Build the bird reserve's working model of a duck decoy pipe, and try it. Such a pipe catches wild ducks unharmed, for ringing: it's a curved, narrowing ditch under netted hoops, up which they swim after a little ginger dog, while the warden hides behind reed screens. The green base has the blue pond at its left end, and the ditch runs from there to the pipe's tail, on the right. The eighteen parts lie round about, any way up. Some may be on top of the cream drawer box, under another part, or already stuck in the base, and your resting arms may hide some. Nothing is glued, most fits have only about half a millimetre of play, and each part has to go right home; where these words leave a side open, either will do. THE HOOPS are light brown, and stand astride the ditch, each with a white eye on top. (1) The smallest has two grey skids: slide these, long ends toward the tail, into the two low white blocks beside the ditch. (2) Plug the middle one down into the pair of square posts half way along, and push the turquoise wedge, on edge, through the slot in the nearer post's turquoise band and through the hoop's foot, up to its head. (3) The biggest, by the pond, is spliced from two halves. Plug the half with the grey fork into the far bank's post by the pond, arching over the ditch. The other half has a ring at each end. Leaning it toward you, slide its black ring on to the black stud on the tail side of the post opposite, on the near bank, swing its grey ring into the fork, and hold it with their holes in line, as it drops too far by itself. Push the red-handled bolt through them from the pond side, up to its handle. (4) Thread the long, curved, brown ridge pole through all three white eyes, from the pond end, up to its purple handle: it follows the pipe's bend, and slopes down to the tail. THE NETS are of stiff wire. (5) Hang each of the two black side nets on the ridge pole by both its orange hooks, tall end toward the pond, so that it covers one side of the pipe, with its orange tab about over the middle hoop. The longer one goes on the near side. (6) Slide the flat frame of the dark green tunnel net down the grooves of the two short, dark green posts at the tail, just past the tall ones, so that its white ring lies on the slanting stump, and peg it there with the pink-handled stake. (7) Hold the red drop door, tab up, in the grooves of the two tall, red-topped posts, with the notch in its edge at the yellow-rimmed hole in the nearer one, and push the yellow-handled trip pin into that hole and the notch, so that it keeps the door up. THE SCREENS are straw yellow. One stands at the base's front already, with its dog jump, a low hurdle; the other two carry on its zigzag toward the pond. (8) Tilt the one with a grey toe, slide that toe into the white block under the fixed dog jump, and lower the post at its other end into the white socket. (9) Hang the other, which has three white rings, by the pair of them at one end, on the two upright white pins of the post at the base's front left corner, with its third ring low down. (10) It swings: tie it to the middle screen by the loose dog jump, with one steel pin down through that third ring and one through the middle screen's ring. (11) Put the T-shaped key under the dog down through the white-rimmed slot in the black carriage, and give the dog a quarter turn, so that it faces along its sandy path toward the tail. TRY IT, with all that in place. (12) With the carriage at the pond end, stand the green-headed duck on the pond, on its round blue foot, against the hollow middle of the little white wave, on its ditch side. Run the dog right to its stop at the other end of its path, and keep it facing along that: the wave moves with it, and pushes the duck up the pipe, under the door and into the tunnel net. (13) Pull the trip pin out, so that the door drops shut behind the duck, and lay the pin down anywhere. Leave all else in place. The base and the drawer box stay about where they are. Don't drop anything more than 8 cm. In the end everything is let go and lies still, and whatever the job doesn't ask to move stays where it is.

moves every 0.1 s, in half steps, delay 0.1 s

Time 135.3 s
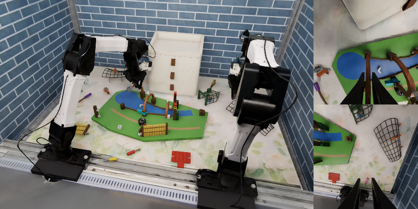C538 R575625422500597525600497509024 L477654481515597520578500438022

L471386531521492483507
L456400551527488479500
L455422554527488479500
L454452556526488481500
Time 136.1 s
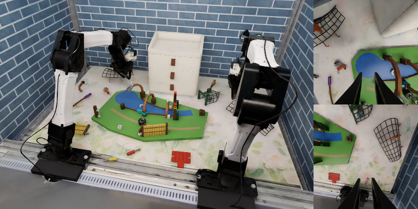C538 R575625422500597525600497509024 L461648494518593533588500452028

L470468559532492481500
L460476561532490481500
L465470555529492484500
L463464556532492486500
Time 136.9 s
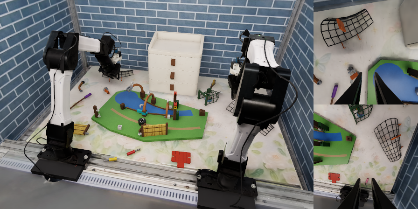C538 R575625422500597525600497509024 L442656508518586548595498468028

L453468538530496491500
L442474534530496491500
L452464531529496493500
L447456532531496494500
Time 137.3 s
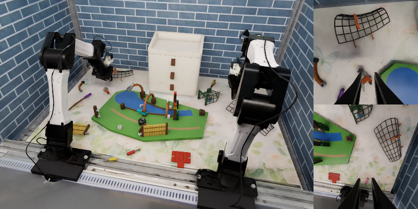C538 R575625422500597525600497509024 L431662510516584552597497475028

L448450530533498495500
L437454525533496495500
L447452523530498496500
L442452523532498496500
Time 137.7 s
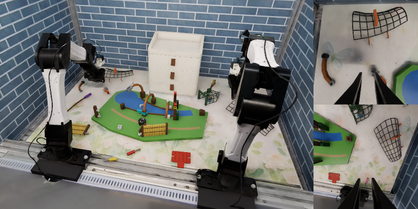C538 R575625422500597525600497509024 L419664511513581557598497481028

L442448523533498499500
L434450522533496499500
L445446522531498498500
L444446524532496501500
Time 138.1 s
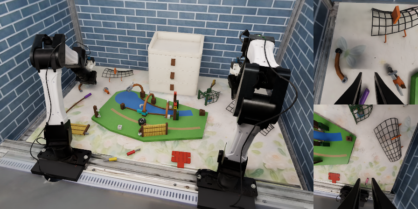C538 R575625422500597525600497509024 L408666511510578562599498487028

L442448523534496502500
L431452523536496503500
L440448524533496504500
L450456531531498505500
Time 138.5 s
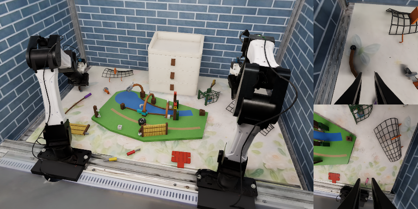C538 R575625422500597525600497509024 L396668511505574567600499494028

L465464535527500503500
L473476532523502503500
L475490526517502501500
L477496523514500502500
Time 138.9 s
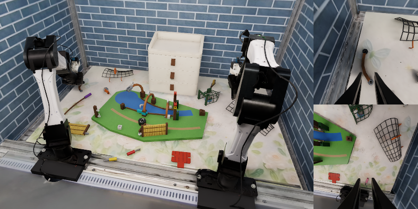C538 R575625422500597525600497509024 L390667513502570572600500498028

L487488520514502502500
L498482525514504502500
L501482527513506501500
L503488528513506501500
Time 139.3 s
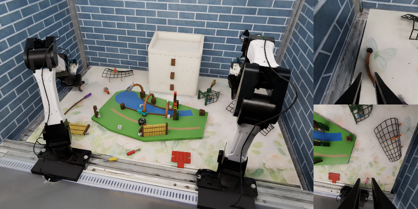C538 R575625422500597525600497509024 L388670514501570572600500499028

L505488528513506501500
L503482534514506502500
L504474537514506502500
L505466535516506503500
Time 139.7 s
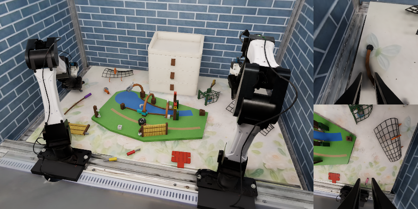C538 R575625422500597525600497509024 L388674514501571570600499499028

L504462532516506503500
L505462528516506503500
L505462528514506502500
L505462528514506502500
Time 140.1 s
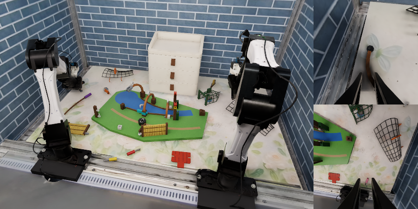C538 R575625422500597525600497509024 L388674515501571571600499499028

L504466526514506502500
L504474517510504502500
L503484508506502501500
L503488503
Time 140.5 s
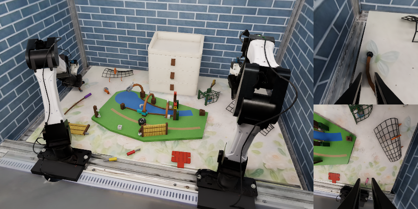C538 R575625422500597525600497509024 L388671518502567574600500497028

L501490503
L499492502
L497492501
L498492499
L500492500
L500492500
L500492500
L500494500
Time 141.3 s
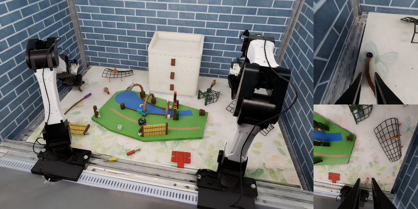C538 R575625422500597525600497509024 L388670518502567574600500497028

hold
hold
hold
hold
